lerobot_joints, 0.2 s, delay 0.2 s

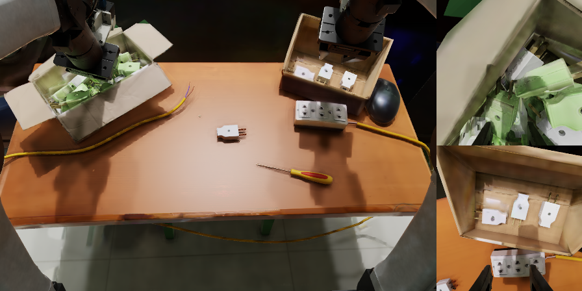R joints 0 113 100 -62 2 15, 438 -238 131, 26 -4 -97, -26 -97 -3, 39. L joints -3 117 90 -44 -5 13, 463 222 69, 33 8 -94, -23 -96 -16, 36. Camera 28 3 564, 46 -3 -89, -4 -100 1
{"right_j1.pos": -0.3, "right_j2.pos": 113.2, "right_j3.pos": 100.2, "right_j4.pos": -62.2, "right_j5.pos": 1.9, "right_j6.pos": 14.6, "right_grip.pos": 42, "left_j1.pos": -2.7, "left_j2.pos": 116.8, "left_j3.pos": 89.8, "left_j4.pos": -44.2, "left_j5.pos": -5.4, "left_j6.pos": 12.8, "left_grip.pos": 39}

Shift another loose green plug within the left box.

{"right_j1.pos": -0.3, "right_j2.pos": 113.2, "right_j3.pos": 100.2, "right_j4.pos": -62.2, "right_j5.pos": 1.9, "right_j6.pos": 14.6, "right_grip.pos": 42, "left_j1.pos": -2.6, "left_j2.pos": 116.2, "left_j3.pos": 89.3, "left_j4.pos": -41.5, "left_j5.pos": -6.0, "left_j6.pos": 13.8, "left_grip.pos": 38}
